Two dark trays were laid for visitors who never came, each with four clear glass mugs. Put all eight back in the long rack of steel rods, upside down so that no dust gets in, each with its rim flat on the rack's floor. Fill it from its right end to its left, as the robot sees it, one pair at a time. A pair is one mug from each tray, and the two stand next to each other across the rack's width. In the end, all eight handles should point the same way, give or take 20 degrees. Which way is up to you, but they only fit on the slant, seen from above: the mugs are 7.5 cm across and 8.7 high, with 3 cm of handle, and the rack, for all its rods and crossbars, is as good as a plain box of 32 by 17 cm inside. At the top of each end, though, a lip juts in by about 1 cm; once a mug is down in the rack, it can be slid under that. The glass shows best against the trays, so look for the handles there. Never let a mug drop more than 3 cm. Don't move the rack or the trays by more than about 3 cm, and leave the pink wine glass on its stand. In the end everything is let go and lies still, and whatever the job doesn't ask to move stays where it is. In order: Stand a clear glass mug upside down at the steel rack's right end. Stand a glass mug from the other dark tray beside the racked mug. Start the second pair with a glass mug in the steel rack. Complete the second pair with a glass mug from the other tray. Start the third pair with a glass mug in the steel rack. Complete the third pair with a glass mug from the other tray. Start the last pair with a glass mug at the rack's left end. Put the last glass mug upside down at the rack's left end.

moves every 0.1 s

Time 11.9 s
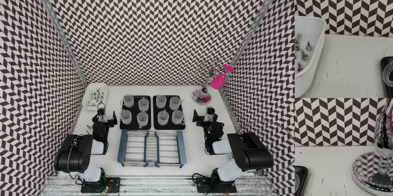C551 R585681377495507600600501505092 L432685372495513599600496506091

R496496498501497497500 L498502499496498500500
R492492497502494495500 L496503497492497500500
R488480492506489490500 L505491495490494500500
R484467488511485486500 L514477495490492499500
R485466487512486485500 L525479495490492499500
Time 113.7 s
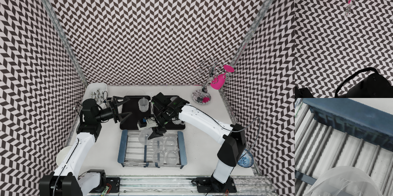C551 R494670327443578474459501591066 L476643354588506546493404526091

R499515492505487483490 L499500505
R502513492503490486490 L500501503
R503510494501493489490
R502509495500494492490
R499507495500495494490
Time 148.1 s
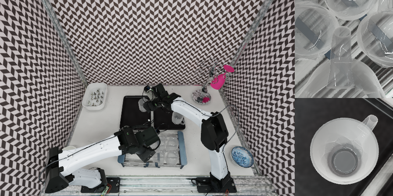C551 R499685390455576547575502567091 L495678311523595521570499429071

R482531518 L505517508502500496490
R485523517 L507518507502500496490
R486515517502501502500 L509517507502500495490
R486510517502501502500 L510520507502500495490
R486509518 L510524506502500495490
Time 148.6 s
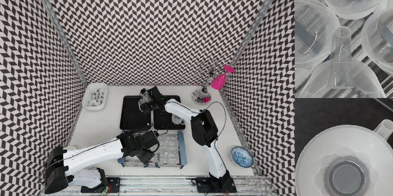C551 R494696395455576547574502567091 L495687311523595521570499429071

R491506512 L509516506502499495490
R492507509 L509515505502499496490
R493507508 L509513505502499496490
R492506510 L507516504
R494507507 L506514503
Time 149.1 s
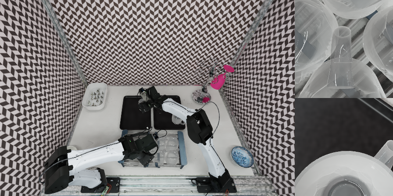C551 R490699399455575548574502567091 L495695311524595522570498429071

R494507506 L507512503500499499490
R495506505 L509509503
R495506506 L509511502
R497507503 L508509502
R499507501 L509508502500498500490
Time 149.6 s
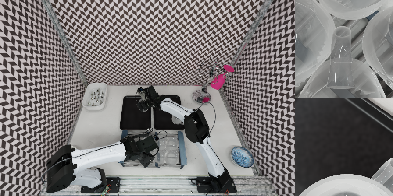C551 R488700402454574549574502567091 L496698311524595522571498429071

R500507499 L511507501
R501505499 L510506501
R501504499 L509504502
R501504499 L508502502
R501505498 L508502502
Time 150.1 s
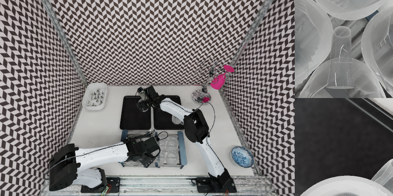C551 R488701402454575548574502567091 L497699311522595522571499430071

R501505498 L508502502
R501504499 L508502502
R501503499 L508502502
R501502500 L507502502
L506501501
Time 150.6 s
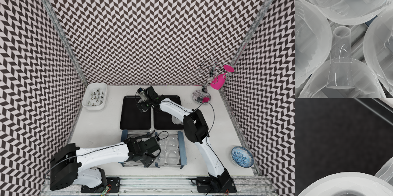C551 R488702402455575547574503567091 L498699311523595523572500430071

L504501500
L502501499
L501501499
L501501499
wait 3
R500500500500500500460 L500501499499500500514
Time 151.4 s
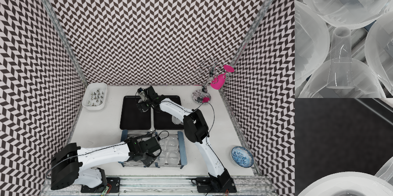C551 R488702402455575548575503566082 L498699312523594523572500430071

R500499500500500500460 L500502499499500500510
R500500499500500500460 L500502499499500500509
R500500500500500500460 L495500498
R500500499499500500460 L494497498
R501501498 L493494498
R502493496498500499490 L494486498500500500500
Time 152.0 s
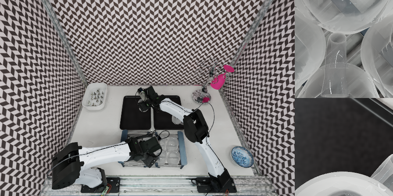C551 R488702402455576548575502566074 L500700312525594523572498430081

R503485494497500498490 L494478498501500498500
R503466493497499500490 L495467499503500495500
R500448495 L496460500505500492500
R496427497502499510490 L497454500506500487500
R494413497504500517490 L496451499507500484500
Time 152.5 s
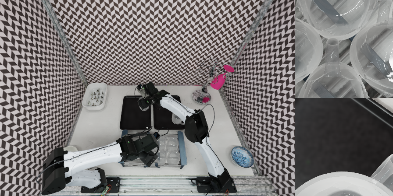C551 R489693400456578544575505566074 L500688311537589526571491430081

R497423494503500520490 L495458499505499485500
R500422493505501521490 L496467500502499488500
R500420494507501523490 L496477501499499491500
R501421497509501524490 L497479502498499491500
R503429498509502524490 L496480503496498489511
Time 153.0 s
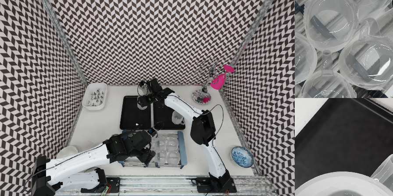C551 R488681394445572541574520564074 L500678311550582527569481431083

R505436496509502524490 L497479504495498488511
R506440494509502524490 L498480506494497488506
R504439494509501524490 L500481505493498488500
R507434489510502529490 L499477509491496484500
R510429484510503533490 L498473514489494481500
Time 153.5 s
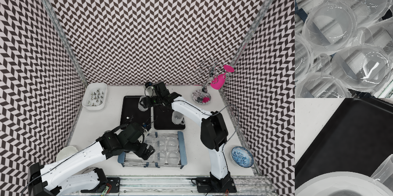C551 R492678387435564541572535560074 L497674315559578521570464439091

R514426478509503536490 L498469516488493478500
R506427490511502531490 L502474509492497483500
R506426490512502532490 L503473507492497482500
R508428486511502533490 L501472509491496481500
R515433476509503535490 L497469516489493478500
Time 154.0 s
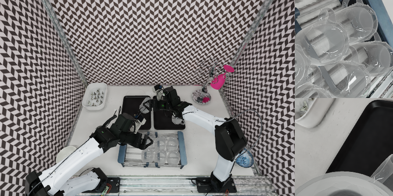C551 R497671379423546544564556553074 L495669321571568517567441455091

R517430475509503537490 L497467518489493477500
R517424475511503539490 L499467516488494476500
R511428485512502532490 L503473509492498482500
R512428484512503532490 L502474509492498483500
R515429481512503533490 L501472512491496482500
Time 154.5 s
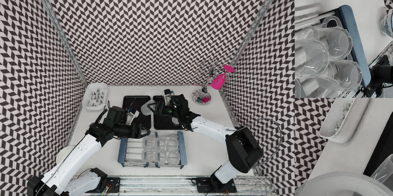C551 R502663370416524548548574546074 L494662328583553516555421473091

R522432472511504536490 L497470518490493479500
R524430470511505537490 L497469520489493478500
R518432479513504531490 L500475512493496483500
R520430479513505532490 L499477511492497484500
R522431475512505534490 L498477512490496482500
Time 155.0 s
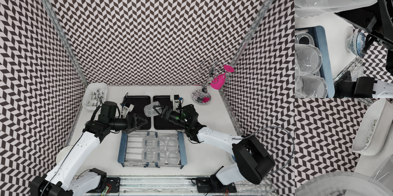C551 R508657362416502554529587541074 L492654335591537519539409489091

R525438467510505535490 L495476517488493480500
R524440467509505534490 L495478516488493481500
R521442474510504529490 L497482511491496485500
R519445479510504525490 L497483511491496485500
R518450482510504522490 L496485510491496486500
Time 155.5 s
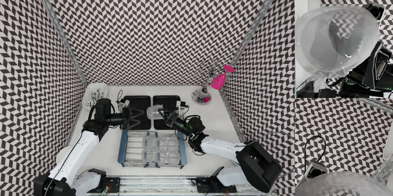C551 R512651354419485557509593537074 L490648341595521524520402506091

R517455481510503519490 L495487510491495487500
R515459484510503516490 L497489507494497490500
R514461488511503513490 L497490506495497491500
R513462490511503512490 L497492506495497492500
R512464490511502510490 L495493507494496492500
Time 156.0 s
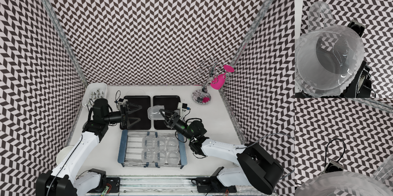C551 R513649352421480559504593536074 L489645344595512527508402516091

R512465490511502510490 L495494507494496492500
R511466490511501509490 L496495505496497494500
R511466490511501509490 L497497505495497494500
R511466490511501509490 L497499505495497495500
R510468491510501509490 L497501504496497496500
